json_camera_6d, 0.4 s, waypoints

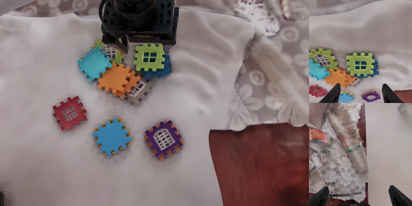R 439 -279 495, 0 -10 99, 99 -14 -2, 95. L -14 -92 730, 12 44 89, 99 4 -15, 66. Camera 711, -9 -35 -93
{"right": {"position": [0.439, -0.279, 0.495], "rotation": [-0.138, -0.985, -0.103, 0.990, -0.137, -0.018], "gripper": 0.095}, "left": {"position": [-0.014, -0.092, 0.730], "rotation": [0.100, -0.896, 0.432, 0.988, 0.038, -0.149], "gripper": 0.066}}

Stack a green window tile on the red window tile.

{"right": {"position": [0.439, -0.279, 0.495], "rotation": [-0.137, -0.985, -0.104, 0.991, -0.136, -0.018], "gripper": 0.095}, "left": {"position": [-0.011, -0.081, 0.769], "rotation": [0.092, -0.897, 0.433, 0.989, 0.030, -0.147], "gripper": 0.066}}
